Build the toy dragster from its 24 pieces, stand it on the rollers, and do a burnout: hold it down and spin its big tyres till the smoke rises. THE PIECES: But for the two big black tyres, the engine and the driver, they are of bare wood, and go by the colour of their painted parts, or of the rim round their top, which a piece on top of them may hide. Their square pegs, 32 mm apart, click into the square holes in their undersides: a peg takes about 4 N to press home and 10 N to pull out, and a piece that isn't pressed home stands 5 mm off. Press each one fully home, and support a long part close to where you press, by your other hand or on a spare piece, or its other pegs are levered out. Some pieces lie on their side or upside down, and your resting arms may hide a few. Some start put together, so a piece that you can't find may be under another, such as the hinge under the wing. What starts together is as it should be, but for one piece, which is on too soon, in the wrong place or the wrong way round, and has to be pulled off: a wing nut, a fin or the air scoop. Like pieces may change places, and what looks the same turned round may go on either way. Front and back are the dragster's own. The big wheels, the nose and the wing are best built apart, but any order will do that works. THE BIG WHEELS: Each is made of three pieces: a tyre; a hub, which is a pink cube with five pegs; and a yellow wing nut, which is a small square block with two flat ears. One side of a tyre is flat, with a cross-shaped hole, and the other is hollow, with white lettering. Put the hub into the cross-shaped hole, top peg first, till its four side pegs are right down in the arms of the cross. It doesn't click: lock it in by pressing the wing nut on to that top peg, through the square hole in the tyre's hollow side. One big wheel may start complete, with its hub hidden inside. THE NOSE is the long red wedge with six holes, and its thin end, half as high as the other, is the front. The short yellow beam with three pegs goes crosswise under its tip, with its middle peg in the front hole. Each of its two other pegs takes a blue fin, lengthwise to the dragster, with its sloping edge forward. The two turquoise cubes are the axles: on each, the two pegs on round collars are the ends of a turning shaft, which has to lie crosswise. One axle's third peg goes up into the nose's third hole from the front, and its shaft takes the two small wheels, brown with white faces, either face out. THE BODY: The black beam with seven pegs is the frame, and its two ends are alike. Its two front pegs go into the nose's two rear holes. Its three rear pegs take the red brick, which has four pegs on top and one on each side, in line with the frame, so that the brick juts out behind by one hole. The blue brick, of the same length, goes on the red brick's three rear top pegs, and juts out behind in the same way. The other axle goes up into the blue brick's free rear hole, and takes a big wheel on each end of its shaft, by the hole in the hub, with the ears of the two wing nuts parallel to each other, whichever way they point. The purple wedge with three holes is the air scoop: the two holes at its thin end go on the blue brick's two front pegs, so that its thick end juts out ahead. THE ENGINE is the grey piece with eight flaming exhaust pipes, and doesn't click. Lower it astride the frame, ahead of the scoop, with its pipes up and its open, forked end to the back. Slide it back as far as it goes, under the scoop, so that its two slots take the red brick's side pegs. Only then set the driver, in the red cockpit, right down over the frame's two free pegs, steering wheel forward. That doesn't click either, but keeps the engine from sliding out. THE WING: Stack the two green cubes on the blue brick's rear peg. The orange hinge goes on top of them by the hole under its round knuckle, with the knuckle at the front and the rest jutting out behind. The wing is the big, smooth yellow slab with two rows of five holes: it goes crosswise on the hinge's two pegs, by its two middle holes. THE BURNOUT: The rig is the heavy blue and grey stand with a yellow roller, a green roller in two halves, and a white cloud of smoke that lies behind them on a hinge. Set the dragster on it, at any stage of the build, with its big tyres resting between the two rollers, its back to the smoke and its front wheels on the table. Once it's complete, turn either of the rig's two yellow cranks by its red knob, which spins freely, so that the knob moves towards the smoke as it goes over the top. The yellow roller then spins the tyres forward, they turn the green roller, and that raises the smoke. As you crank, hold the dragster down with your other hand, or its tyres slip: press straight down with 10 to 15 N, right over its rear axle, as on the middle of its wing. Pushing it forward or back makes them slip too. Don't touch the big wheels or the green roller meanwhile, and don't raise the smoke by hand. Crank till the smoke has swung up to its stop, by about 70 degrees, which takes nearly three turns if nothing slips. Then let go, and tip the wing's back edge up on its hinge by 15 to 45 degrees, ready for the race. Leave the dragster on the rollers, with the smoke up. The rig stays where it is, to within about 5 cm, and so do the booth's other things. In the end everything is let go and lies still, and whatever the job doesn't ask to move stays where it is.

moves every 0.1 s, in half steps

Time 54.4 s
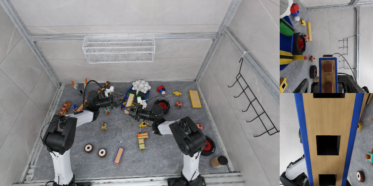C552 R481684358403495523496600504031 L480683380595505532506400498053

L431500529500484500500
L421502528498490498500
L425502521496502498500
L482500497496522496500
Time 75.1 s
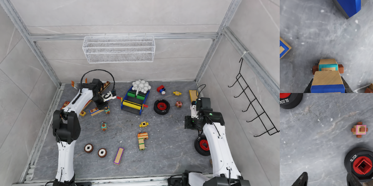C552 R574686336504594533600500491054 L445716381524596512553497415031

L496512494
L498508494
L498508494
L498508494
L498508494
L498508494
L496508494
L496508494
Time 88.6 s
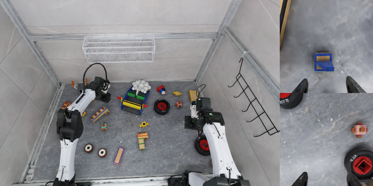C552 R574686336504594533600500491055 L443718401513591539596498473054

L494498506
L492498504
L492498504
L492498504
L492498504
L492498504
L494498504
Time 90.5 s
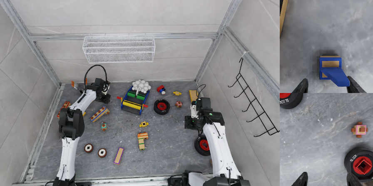C552 R574686336504594533600500491055 L440725403510593536597499475054

L507502522508500498500
L507502520508500498500
L507506518506500498500
L507510516506500498500
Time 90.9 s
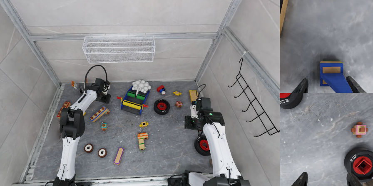C552 R574686336504594533600500491055 L441726404510592537597500475054

L507508516506500498500
L507506516506500498500
L507502514
L507498512506500498500
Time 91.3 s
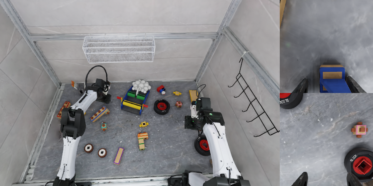C552 R574686336504594533600500491055 L441728405510592538597500475054

L506498510
L506498510
L506498508
L506498508
L506498508
L506498508
L506498508
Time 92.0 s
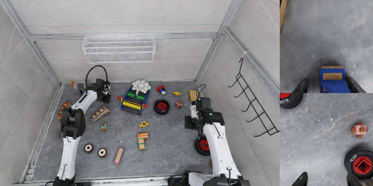C552 R574686336504594533600500491055 L441728406510592539597500475054

L506500506
L506500504
L504502500
L502502498
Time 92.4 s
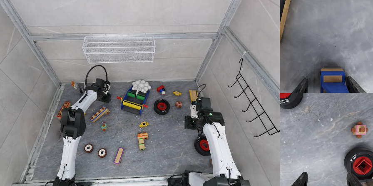C552 R574686336504594533600500491055 L441727407511591540597500475054

L502504498
L502504498
L504504498
L502504498
L502504498
L502504498
L504502498
L504502498
L504502498498500500460
L502502498498500500460
L502502498500500500464
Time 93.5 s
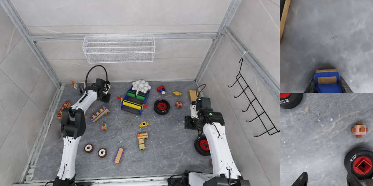C552 R574686336504594533600500491055 L441727407511591540597500475031

L502502496498500500470
L502502496498500500470
L502500496498500500470
L502502496
L502502496
L502502496
L502500496
L502502496
L502502496
L502502496
L502502496
L500500496
L500500496
L500502496
L500502496
hold
L499470486496500500490
L497438476492500502490
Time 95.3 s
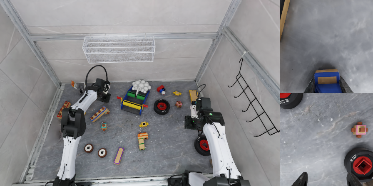C552 R574686336504594533600500491055 L441727406510591539597500475031

L492420464490498502490
L486410453492494500490
L475420431498488500490
L470414419508482498490
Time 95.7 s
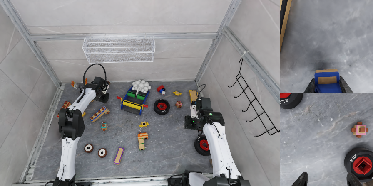C552 R574686336504594533600500491055 L439721398509594533597499478031

L473418437516482499490
L472416455522480497490
L470430459522476499490
L465448438514474499490
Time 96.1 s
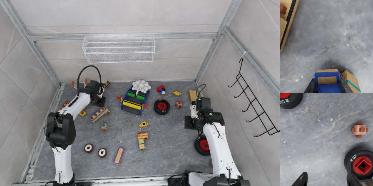C552 R574686336504594533600500491055 L435714386505593536599499487031

L457450438512464501490
L452448448514456499490
L448456454512450501490
L444464455510446500490
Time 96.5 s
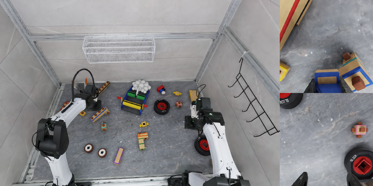C552 R574686336504594533600500491055 L430711377497593537600500506031

L442472451504444502490
L440476443500442504490
L441476441500442504490
L441476437500442506490
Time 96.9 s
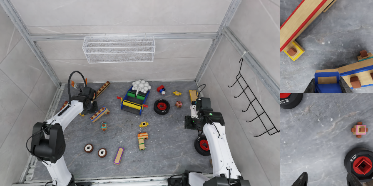C552 R574686336504594533600500491055 L423710371487593535595502532031

L441476437502442506490
L441474439502442506490
L441476439502442506490
L441476439502442506490
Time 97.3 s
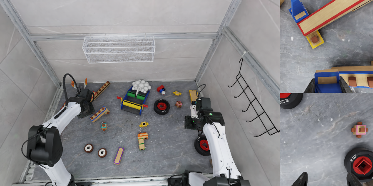C552 R574686336504594533600500491055 L416708365477592530583503556031

L440482453500442506490
L441486469500442506490
L442494505500448506490
L446502540502452506490
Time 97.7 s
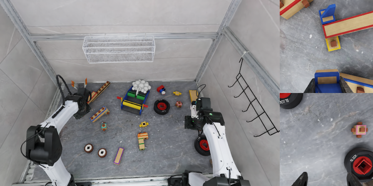C552 R574686336504594533600500491055 L409706365469592525565501576031

L461510530498468506490
L467512525498474506490
L473506519500480504490
L475498525502484504490
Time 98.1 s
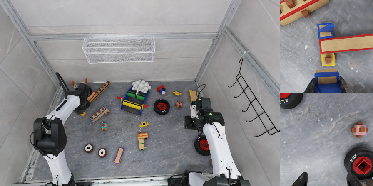C552 R574686336504594533600500491055 L406709373466591523555500583031

L475508519500486506490
L477512511498488506490
L480512505498492506490
L482514497498494506490
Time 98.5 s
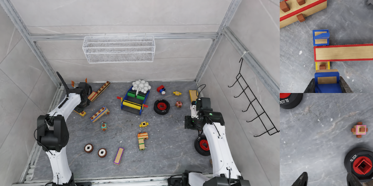C552 R574686336504594533600500491055 L404711376465591522552499585031

L482512495498496506490
L484512495498496506490
L486518491498496506490
L487522487496496506490
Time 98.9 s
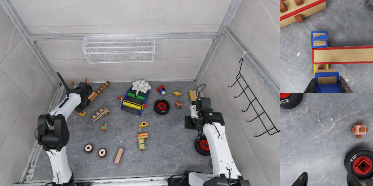C552 R574686336504594533600500491055 L404713377465591523551498586031

L487522485496496506490
L487522485496498506490
L487518485496498506490
L487514485496498506490
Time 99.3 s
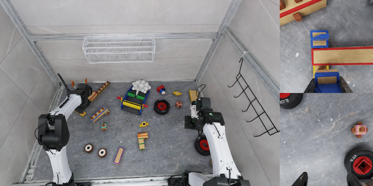C552 R574686336504594533600500491055 L404714377465591523551498586031

L487508487496498506490
L487508485494498506490
L487508483494498506490
L487508483494498506490
L487508483494498506490
L487508483494498506490
L487508483494498506490
L487508483494498506490
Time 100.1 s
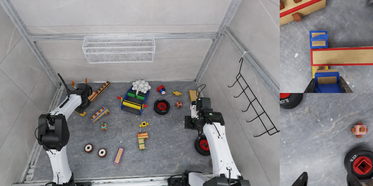C552 R574686336504594533600500491055 L404715378465591524551498586031

L487508483494498506490
L487506485494498504490
L491504488
L494502492
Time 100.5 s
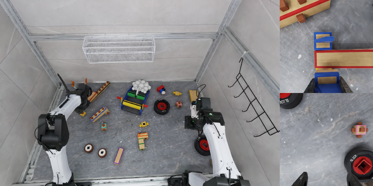C552 R574686336504594533600500491055 L402715377463590522550499587031

L498502492
L500502492
L500502492
L500502492
L500502492
L500502494
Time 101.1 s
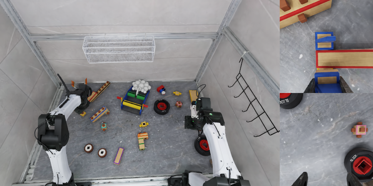C552 R574686336504594533600500491055 L402715376463590521550500587031

L500500496
hold
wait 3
L502504500
L504510498
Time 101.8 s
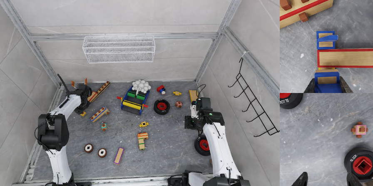C552 R574686336504594533600500491055 L402716375463591520550501587031

L506516498
L508518502
L508514508
L506512510
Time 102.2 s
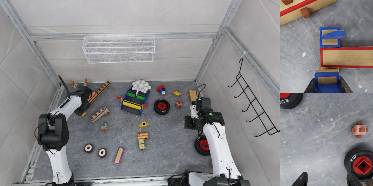C552 R574686336504594533600500491055 L402718374463591519550503587031

L506512508
L506510508
L508508508
L506504510
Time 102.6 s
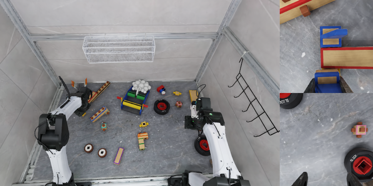C552 R574686336504594533600500491055 L402719374462591519550503587031

L508504510
L506502510
L506502508
L508502508
L508502508
L506502508
L506502508
L506502508
L506502508
L506502508
L506502508
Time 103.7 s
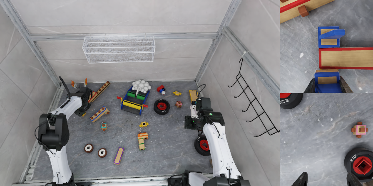C552 R574686336504594533600500491055 L402720374463591520550502587031

L504502504
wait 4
L500498502
L500498504
L500498504
L500498504
L500498504
L500496504
L500496504
L500496504
L500494504
L500494504
L500496504
L500494504
L500496504
L500494504
L500494504
L500494504
L500494504
L500494504
L500494504
L500496504
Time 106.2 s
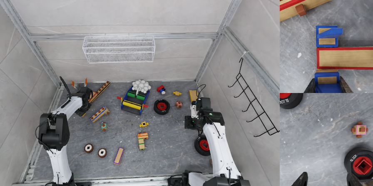C552 R574686336504594533600500491055 L403720375463590520550501587031

L500496502
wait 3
L498502498
L494502500
L494506498
L496506498
L498510498
L500514498
L500518496498500500490
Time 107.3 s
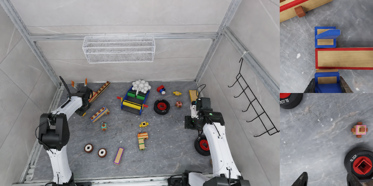C552 R574686336504594533600500491055 L403720375463590521550500587031

L500524492496500500490
L501532488494500498490
L501542484490500498490
L505552476486500495490
L507562468482502493490
L514582453474502489490
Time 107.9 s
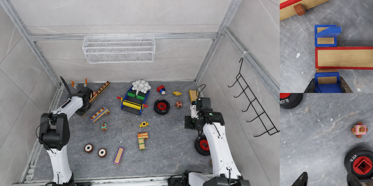C552 R574686336504594533600500491055 L403722375462590520550502587031

L519594439467502486490
L519582445471502485490
L518584447471502485490
L509556468484502491490
L502528490496500496490
L498508504504500498490
L493486518512498503490
L493486518512498503490
L493488518512500501490
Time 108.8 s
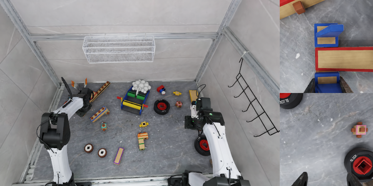C552 R574686336504594533600500491055 L403722375461590520550502587031

L495494512508500500490
L498500508506500498490
L500504504
L500506504504500498490
L500506504
L500506504
L500506504
L500506504
L500506504
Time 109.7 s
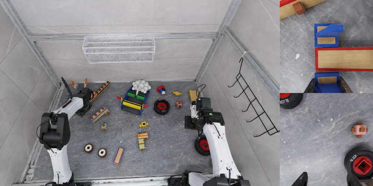C552 R574686336504594533600500491055 L403722375461590520550502587031

L500506502
L500506504
L500506504
L500506502
L500506504
L500506504
L500506504
L500506502
L504522490494500496490
L509540476486502493490
L514556463478502491490
L518572451470502489490
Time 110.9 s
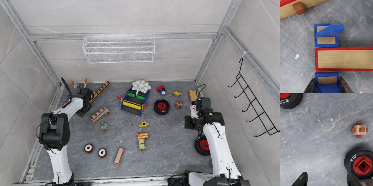C552 R574686336504594533600500491055 L403722375461590521550501587031

L523586437465502484490
L527600423457502482490
L523602423459502484490
L523604423459502484490
L523602425459502484490
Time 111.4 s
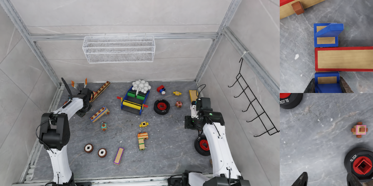C552 R574686336504594533600500491055 L403723375461590521550501586031

L525600423457502482490
L527598427459502482490
L527598427461500480490
L518566455474500489490
L507530484490500496490
L500506500498498500490
L495484514508498502490
L495484514508498502490
L495486514508498502490
L496490510506498502490
L498496508504498502490
L500500504502498500490
L500502502
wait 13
L504518490494500498490
L509532478486502495490
L514546467480502491490
L516560455474502489490
L521574443469502487490
L525588431463502484490
L528600419455502482490
L530612405449502480490
L530610407451502480490
L532608409451502480490
L528610411451502482490
L526612411451504482490
L526612411451502482490
L526612411451504482490
L526612411451504482490
L526610411451504482490
L526612411451504482490
L526612411451504482490
L526612411451504482490
L526612411451504482490
L526610411451504482490
L526612411451504482490
L526612411451504482490
L526612411451504482490
L526612411451504482490
L500500500500500500490
hold
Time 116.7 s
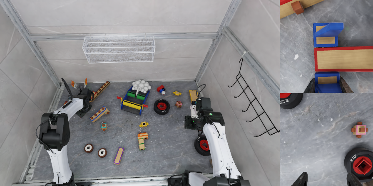C552 R574686336504594533600500491055 L403723375461589522550501586031

L502508492
L502510492
L507524480488500495490
L509540470482502493490
L514552459476502491490
L518566449470502489490
L521578437465502486490
L525590425459504484490
L528602413453504482490
L530614401447504480490
L530610405449504480490
L532608407451502480490
L532608407451502480490
L530608407451502480490
L530608407451502480490
L530608407451502480490
L532608407451504480490
L532608407451504480490
L530608407451502480490
L530608407451502480490
L530608407451504480490
L532608407451504480490
L532608407451502480490
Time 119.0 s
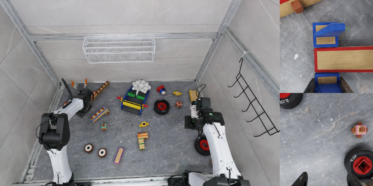C552 R574686336504594533600500491055 L403723375461590522550501586031

L500500500500500500490
hold
L502510492
L502510492
L502510490494500498515
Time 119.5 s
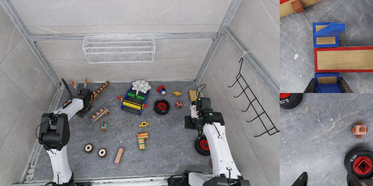C552 R574686336504594533600500491055 L403723375461589522550500586031

L502510490494500498515
L502510492496500498514
L503508488494500498500
L503506488492500498500
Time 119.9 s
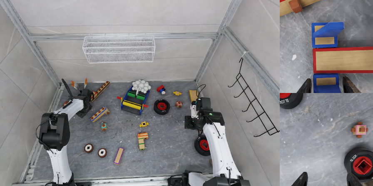C552 R574686336504594533600500491055 L403724375461589523550499587045

L503504488492502500500
L503504488492502500500
L503504488492502500500
L503504488492502500500
L503504486492502500500
L503504486492502498500
L503502488492500500500
L503502488492500500500
L502502490494502498500
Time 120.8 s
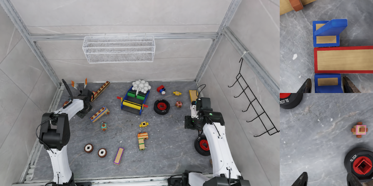C552 R574686336504594533600500491055 L403725375461590522550500587045

L500498492
L502496494
L502496494
L502498494
L502496494
L502496494
L502496494
L502496494
L502496494
L502496494
L510472492
